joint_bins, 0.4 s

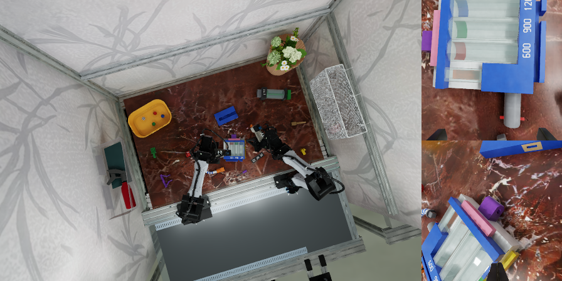R joints 20 84 31 5 -29 16, 288 -115 67, 38 66 -65, 38 -75 -54, 0. L joints -28 100 66 -45 28 73, 270 76 86, -7 -48 -88, -97 22 -5, 75. Camera 285 116 1378, 5 -1 -100, -27 -96 0

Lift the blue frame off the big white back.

128 128 128 128 128 128 1 128 130 129 128 129 130 204
